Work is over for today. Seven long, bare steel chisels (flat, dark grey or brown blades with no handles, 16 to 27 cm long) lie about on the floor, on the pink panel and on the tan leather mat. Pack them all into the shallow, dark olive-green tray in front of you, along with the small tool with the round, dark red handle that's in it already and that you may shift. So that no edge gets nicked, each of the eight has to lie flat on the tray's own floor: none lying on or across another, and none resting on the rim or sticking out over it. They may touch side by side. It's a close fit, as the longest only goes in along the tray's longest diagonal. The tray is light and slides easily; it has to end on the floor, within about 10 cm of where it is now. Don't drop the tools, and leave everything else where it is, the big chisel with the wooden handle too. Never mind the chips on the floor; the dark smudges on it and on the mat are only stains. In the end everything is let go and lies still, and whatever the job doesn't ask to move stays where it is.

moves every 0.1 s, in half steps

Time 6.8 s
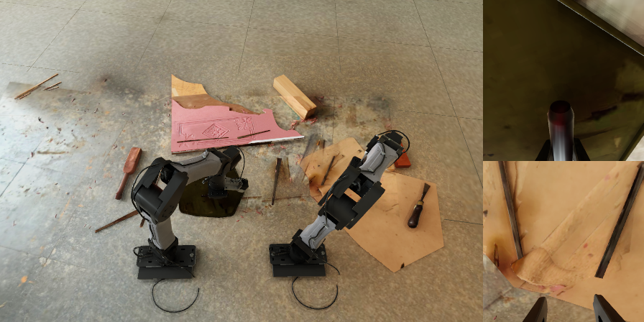C560 R609714356505599512586502448043 L481737351496600496509496400016

R607606475481538511500 L571476478511388495490
R607594479484538508500 L569480482510390493490
R585560487490530502500 L558482491510410493490
R562538491492522502500 L546484499508430494490
R532514494494512501500 L535484508507454492490
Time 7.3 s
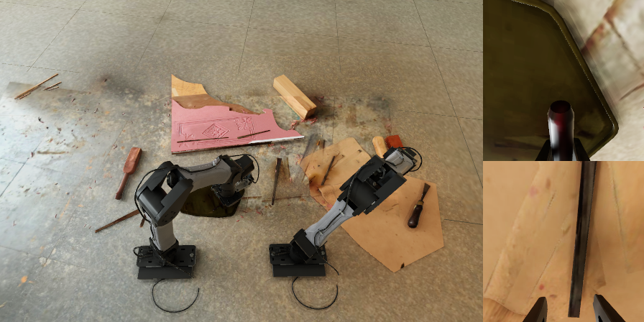C560 R628733353499600501572501431043 L490737344495600497561501421016

R518504496496508500500 L528486513506470493490
R507500492496506502500 L521488512506482493490
R505500491496504502500 L521488512506488493490
R505500491496504502500 L521488512504492494490
R505500491496504502500 L521488512504494494490
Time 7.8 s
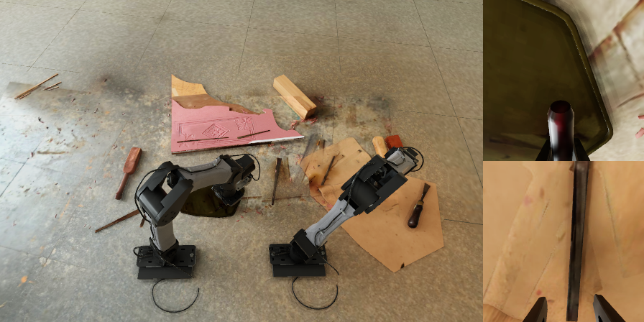C560 R629733353500600501571501430043 L491736345496600498568501427016

R504500494 L520490510504496494490
R499502494 L511496506
R495504494 L505500502
R492502493 L503500503
R492502493 L503500503
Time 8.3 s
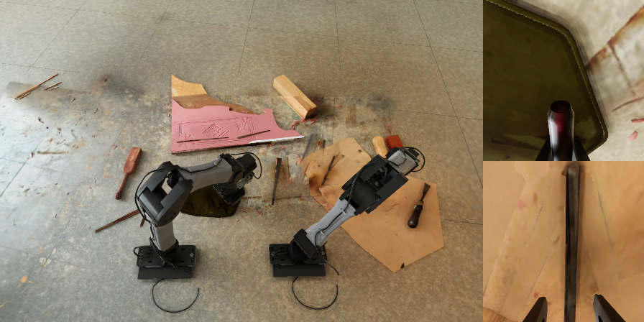C560 R630734352500600501570500429043 L492735345497600500569501428016

R493500494 L503500503
R497500497 L505500502
L503500503
L503500503
hold
